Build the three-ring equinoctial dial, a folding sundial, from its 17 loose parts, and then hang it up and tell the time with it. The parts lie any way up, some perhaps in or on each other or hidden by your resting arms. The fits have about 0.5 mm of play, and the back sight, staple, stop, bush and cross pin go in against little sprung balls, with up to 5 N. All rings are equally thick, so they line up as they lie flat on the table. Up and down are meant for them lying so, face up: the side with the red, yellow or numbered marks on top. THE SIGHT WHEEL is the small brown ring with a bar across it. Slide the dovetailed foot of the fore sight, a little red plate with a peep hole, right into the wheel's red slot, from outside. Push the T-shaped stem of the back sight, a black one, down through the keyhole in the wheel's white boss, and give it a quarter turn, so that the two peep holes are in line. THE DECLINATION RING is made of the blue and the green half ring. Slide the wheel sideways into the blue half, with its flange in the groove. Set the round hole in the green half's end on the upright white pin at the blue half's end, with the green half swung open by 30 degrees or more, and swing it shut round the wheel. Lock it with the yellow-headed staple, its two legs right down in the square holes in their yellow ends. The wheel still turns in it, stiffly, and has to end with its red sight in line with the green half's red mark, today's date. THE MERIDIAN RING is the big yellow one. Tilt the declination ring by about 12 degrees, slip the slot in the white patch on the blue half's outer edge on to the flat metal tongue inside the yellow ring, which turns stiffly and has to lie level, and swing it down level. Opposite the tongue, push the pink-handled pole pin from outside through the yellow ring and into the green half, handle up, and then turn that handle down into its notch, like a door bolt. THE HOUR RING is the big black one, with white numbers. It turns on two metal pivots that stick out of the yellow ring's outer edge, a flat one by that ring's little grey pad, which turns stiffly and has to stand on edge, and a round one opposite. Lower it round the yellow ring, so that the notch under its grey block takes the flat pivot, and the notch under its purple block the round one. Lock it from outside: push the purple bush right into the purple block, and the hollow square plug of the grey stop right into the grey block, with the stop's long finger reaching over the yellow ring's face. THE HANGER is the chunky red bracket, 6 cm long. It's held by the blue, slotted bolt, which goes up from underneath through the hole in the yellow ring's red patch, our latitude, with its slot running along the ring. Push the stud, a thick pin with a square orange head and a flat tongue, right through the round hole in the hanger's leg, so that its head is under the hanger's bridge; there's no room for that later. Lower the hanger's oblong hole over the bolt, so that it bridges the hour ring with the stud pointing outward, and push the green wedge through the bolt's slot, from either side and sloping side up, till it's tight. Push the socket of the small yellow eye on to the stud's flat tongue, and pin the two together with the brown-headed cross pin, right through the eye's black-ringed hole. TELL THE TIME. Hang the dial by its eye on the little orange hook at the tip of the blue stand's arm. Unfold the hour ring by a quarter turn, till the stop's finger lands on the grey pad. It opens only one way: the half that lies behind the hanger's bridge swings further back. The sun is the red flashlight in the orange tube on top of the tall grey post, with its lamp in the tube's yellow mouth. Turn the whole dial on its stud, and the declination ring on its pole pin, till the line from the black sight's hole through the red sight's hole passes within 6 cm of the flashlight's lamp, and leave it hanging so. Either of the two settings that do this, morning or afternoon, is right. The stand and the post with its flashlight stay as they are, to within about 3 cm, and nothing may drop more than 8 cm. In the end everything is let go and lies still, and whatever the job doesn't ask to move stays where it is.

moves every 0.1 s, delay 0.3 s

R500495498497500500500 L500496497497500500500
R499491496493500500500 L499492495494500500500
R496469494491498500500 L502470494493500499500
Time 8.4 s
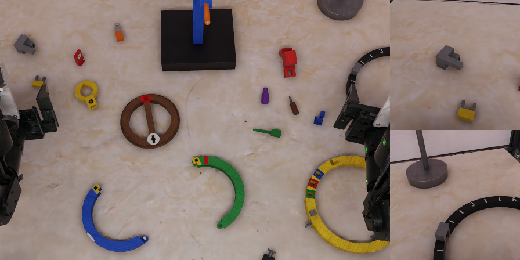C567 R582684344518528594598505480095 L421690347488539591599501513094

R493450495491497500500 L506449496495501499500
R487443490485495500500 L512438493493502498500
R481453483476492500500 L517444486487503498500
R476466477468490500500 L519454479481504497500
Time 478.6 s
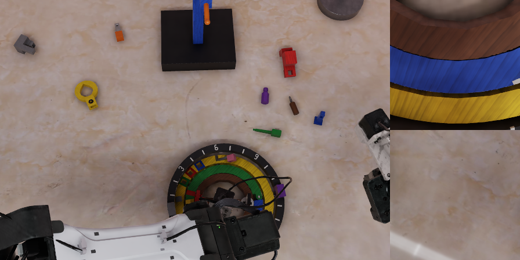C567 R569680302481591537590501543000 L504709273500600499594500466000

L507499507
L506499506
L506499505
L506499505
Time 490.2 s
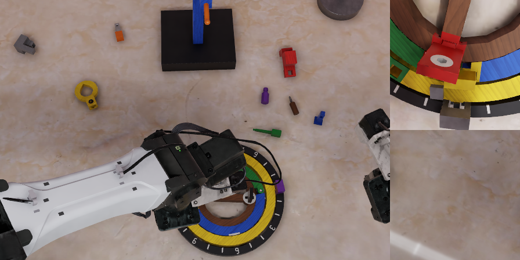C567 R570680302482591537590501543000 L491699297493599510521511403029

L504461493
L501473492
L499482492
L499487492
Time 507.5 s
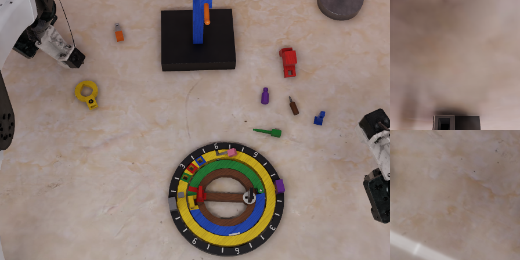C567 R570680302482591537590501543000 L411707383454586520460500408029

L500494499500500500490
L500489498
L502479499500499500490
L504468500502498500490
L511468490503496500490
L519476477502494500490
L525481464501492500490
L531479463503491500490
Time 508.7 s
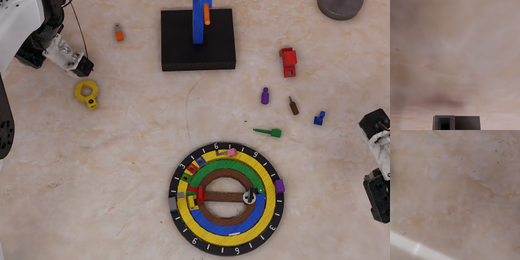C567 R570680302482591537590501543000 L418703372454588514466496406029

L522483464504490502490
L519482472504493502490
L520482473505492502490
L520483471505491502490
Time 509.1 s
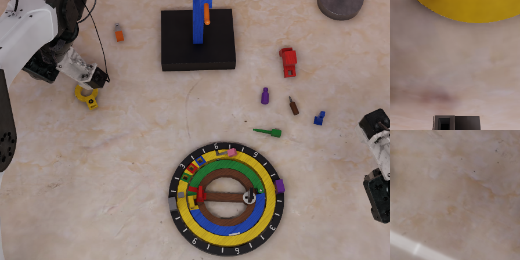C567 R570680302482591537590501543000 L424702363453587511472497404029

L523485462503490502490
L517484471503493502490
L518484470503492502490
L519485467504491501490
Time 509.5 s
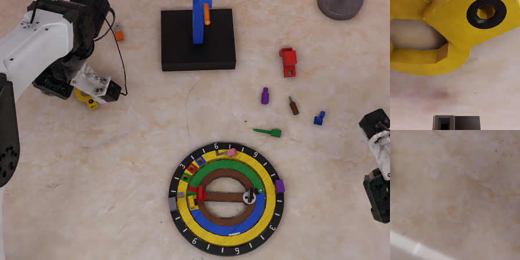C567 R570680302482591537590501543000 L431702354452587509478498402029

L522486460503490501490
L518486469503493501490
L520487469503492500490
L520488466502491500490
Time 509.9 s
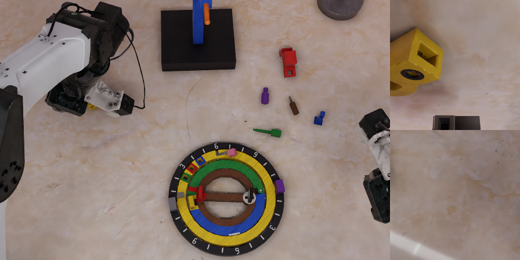C567 R570680302482591537590501543000 L436701347451587506483498401029

L523489458501490500490
L518488467501492500490
L519488466501493500490
L519488466502492500490
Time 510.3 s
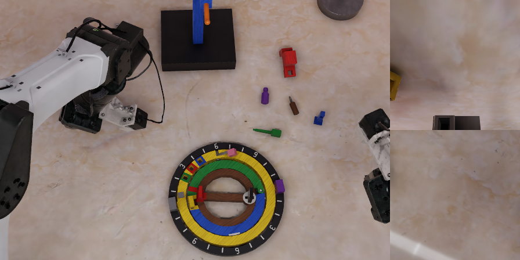C567 R570680302482591537590501543000 L443701337450586504490499401029

L520488462501492500490
L515488471501494500490
L512493475501494500490
L509497478501495501490
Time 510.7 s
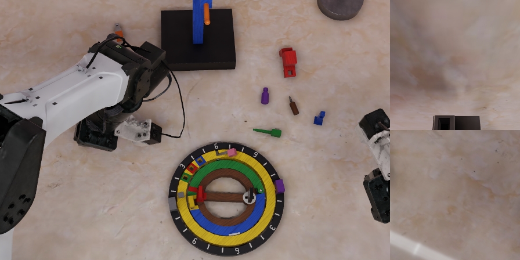C567 R570680302482591537590501543000 L450701328449586502495499400029

L506498479501495501490
L505501483501497501490
L502503488
L500504492
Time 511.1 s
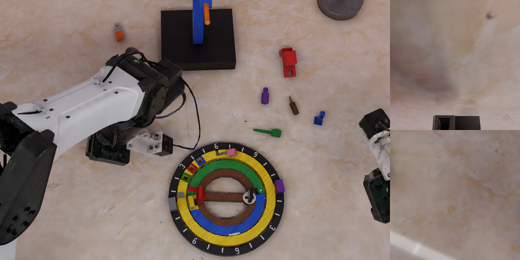C567 R570680302482591537590501543000 L455702322450586500499500400029

L500502495
L501503496
L501504496
L500504495
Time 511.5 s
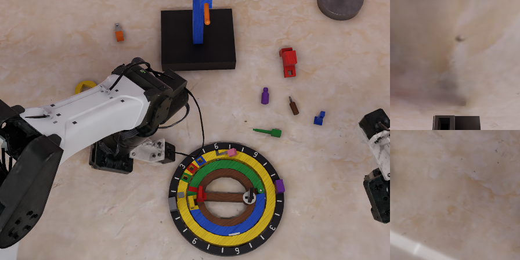C567 R570680302482591537590501543000 L455704319449586500500500400029

L499506494
L499507493
L499506493
L499504494
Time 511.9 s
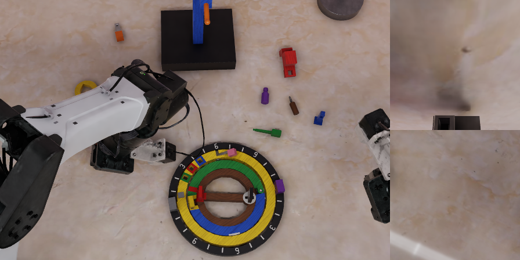C567 R570680302482591537590501543000 L456705320450587501500501400029

L499502494
L499502494
L499502493498500502490
L499501493498500502490
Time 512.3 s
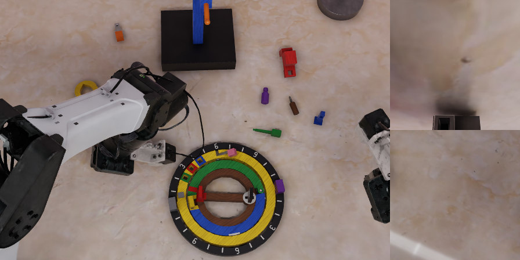C567 R570680302482591537590501543000 L456706320450587501500502400029

L499501494498500502490
L499500495
L498499496
L498499496
L498499497
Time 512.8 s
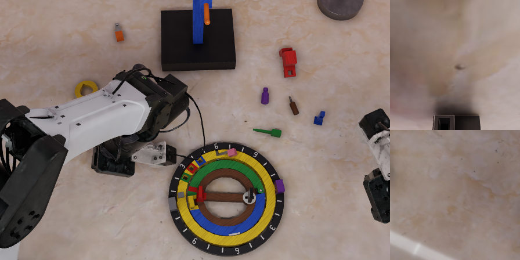C567 R570680302482591537590501543000 L456706319450587501500501400029

L499499498
hold
hold
hold
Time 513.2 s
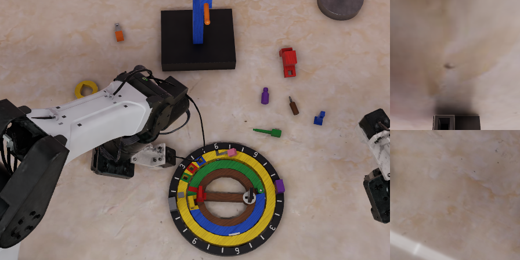C567 R570680302482591537590501543000 L455706318449586500501500400029

hold
L500500501500500500516
L500500501500500500516
L500500501500500500511
hold
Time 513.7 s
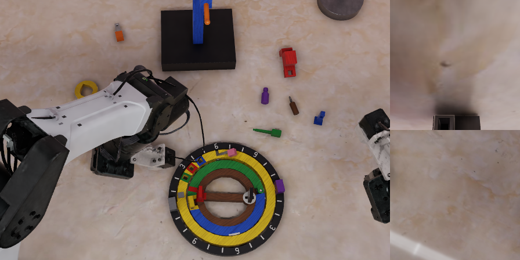C567 R570680302482591537590501543000 L455706318449586500501500400031

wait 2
L502495500
L504490499499500500500
L508483499
L512477500500499500500
L517470501
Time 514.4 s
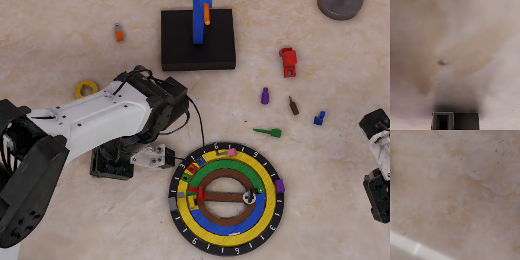C567 R570680302482591537590501543000 L455706317448586499501499400044

L520465500
L518467500500499500500
L515473499500499500500
L506484497
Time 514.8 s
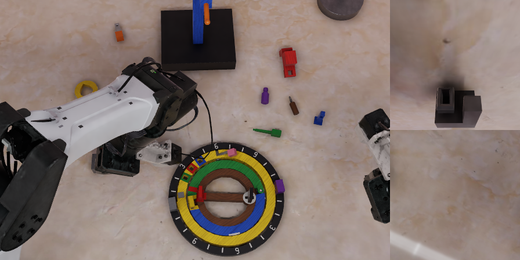C567 R570680302482591537590501543000 L459699318448586499500499400044

L502492497
L500496498
L501497500
L502498501
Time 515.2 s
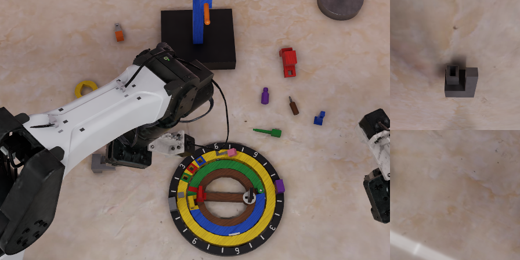C567 R570680302482591537590501543000 L464692318449586500500500400044

L502498502
L502499501
hold
hold
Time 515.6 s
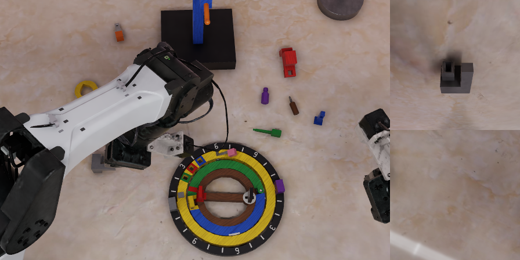C567 R570680302482591537590501543000 L464691318448586499501499400044

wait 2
R492503503503502500500 L499501502500501494500
R484506507505505501500 L498501503500501489500
R472513507507505502500 L494500503501501484500
R467515508508506503500 L491494503502501480500
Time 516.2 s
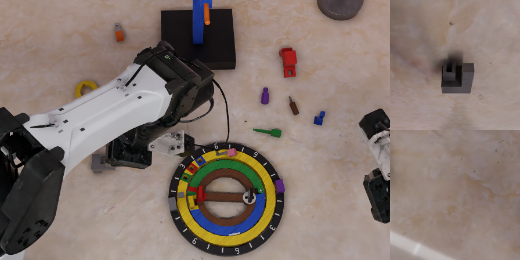C567 R570680303482591537590501543000 L464691318449586499501500400044

R469514509508507503500 L491490505504501479500
R469512512509508504500 L494490506504502478500
R467512513510509505500 L495493505503503479500
R465514512510508505500 L494495504503503479500
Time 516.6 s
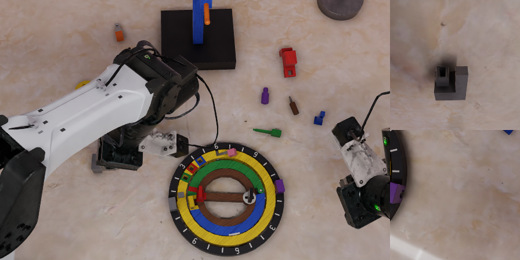C567 R559686302479590539589501546000 L461692317458591497502497400044

R478508512508508504500 L498496505503503484500
R481505513508508504500 L498495505504503485500
R482504512508507504500 L499495505504503485500
R479508507507505503500 L496495503504502486500
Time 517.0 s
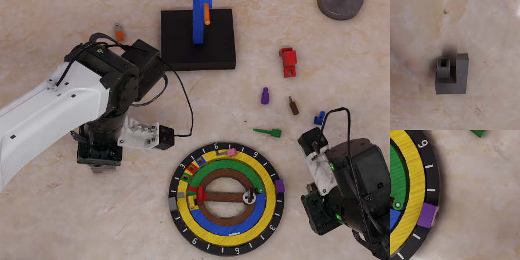C567 R549691302477587543589501546000 L458690317473596496503497400044

R482508506505504502500 L496494504505501487500
R486504507506505502500 L498494505505502488500
R490501508505505502500 L499496505504502491500
R493501506505504502500 L499496505504501492500
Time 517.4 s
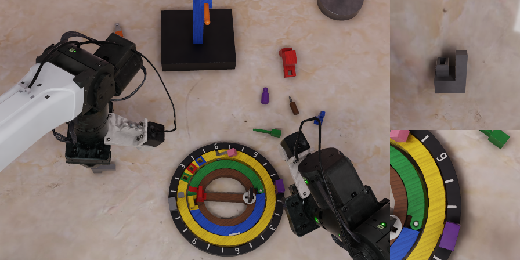C567 R542694302476585546589501545000 L456690317484599496502496400044

R494503505504504501500 L499496504504501492500
R494504504504503500500 L498495503505501492500
R494505503503502500500 L498494504505501493500
R494504503503502500500 L498494504505501493500
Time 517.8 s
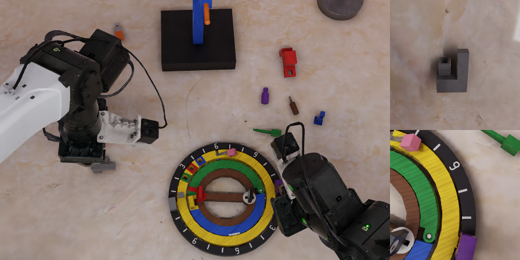C567 R538696303475584549590501543000 L455690317491599496502496400044

R495503503503502500500 L499495504505501493500
R497502503503502500500 L499496504505501494500
R500500504503503500500 L500496504505501495500
R501500504503503500500 L501496504505501496500
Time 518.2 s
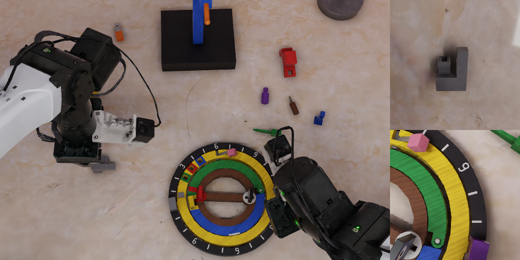C567 R536698303475584549590501543000 L455689317494600496503496400044

R501500503503502500500 L500496504504501496500
R501500503503502500500 L500496504504501496500
R501500502 L500496504504501497500
R501500502 L501498503503501498500
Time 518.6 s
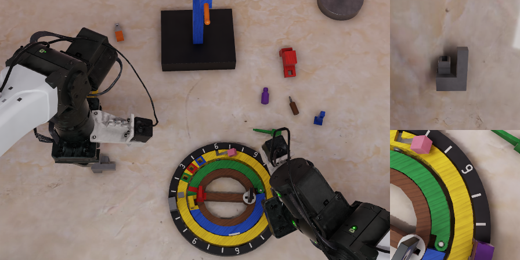C567 R535698303475583549590501543000 L454689317496600496503496400044

hold
hold
hold
hold
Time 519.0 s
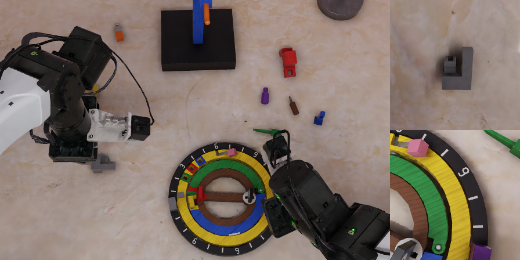C567 R535698304476582552591500542000 L454688318499600500502500400044

hold
L499509501
L500517502501499500500
L499525502
L500529503
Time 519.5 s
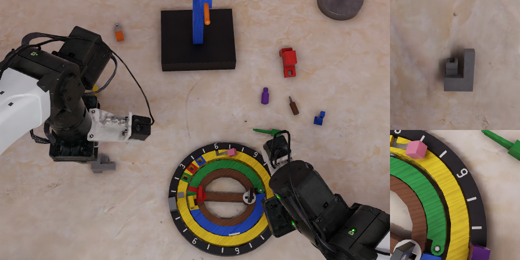C567 R535698304476582552591500541000 L455688318500600500501500400044

L501528505
L501526505500499500500
L501520505
L501517504
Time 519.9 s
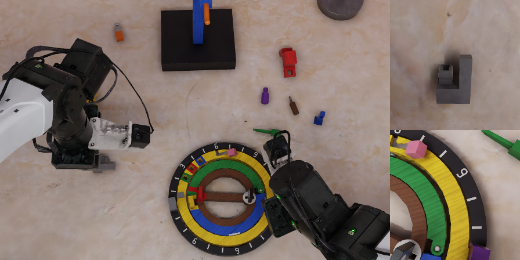C567 R535698304476582552591500541000 L454695317500600501501501400044

L500516503
L500517501
L500517501
L500514501
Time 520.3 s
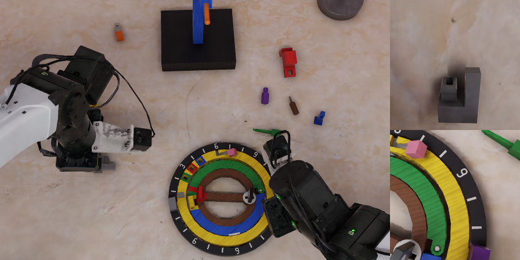C567 R535698304476582552591500541000 L454699318500600502501502400044

L500513501
L500514500
L500513499
L499514498
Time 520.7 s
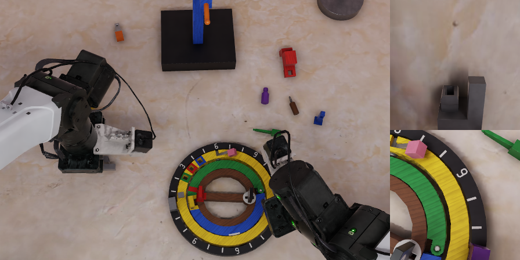C567 R535698304476582552591500541000 L454702318500600502502502400044

L499514498
L499512498497500501500
L500510499497500501500
L500508500
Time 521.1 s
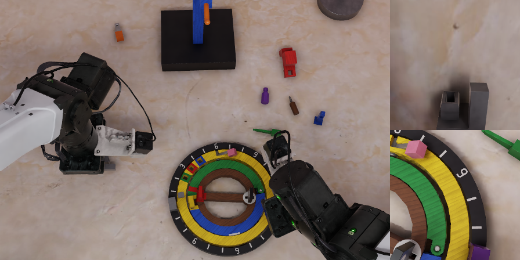C567 R535698304476582552591500541000 L454704318500600502502502400044

L500507500
L500507500
L500506500
L500505500
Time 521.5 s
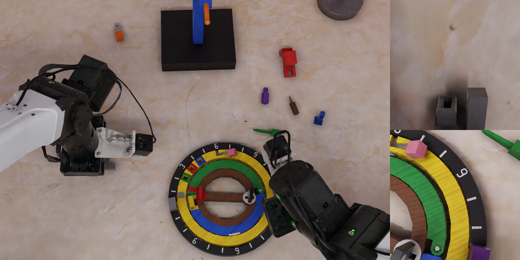C567 R535698304476582552591500541000 L454705318500600502501502400044

L500502501
hold
L500499502
L500499502
